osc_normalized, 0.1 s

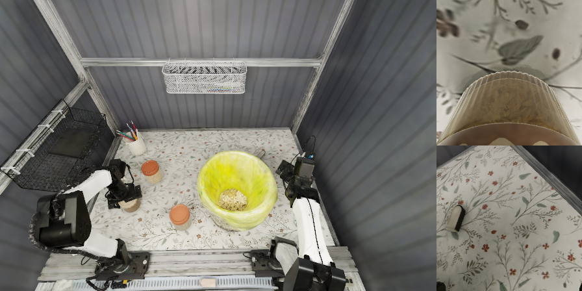R 304 -408 196, 74 -30 -60, -50 -84 -20, 94. L 242 338 47, -1 0 -100, 40 -92 0, 94. Camera -130 -71 883, 65 -1 -76, -2 -100 0

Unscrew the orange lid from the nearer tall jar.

[0.000, 0.000, 0.000, 0.000, 0.000, 0.000, -1.00, -0.005, -0.001, 0.013, -0.003, 0.004, 0.000, -1.00]
